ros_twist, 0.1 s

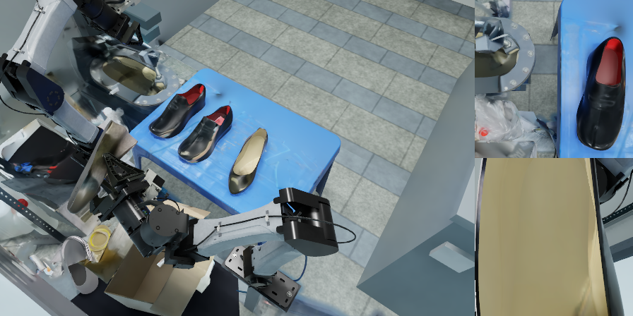R -98 33 383, 25 92 30, -55 39 -74, 63. L 274 353 318, 49 -1 -87, 1 -100 2, 92. Camera -226 -368 943, 45 29 -84, 57 -82 2

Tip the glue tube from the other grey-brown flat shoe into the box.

right_twist: {linear: {x: 0.082, y: -0.017, z: -0.102}, angular: {x: -0.48, y: -0.51, z: -0.20}}
right_gripper: {position: 0.023}
left_twist: {linear: {x: 0.000, y: 0.000, z: 0.000}, angular: {x: 0.00, y: 0.00, z: 0.00}}
left_gripper: {position: 0.092}
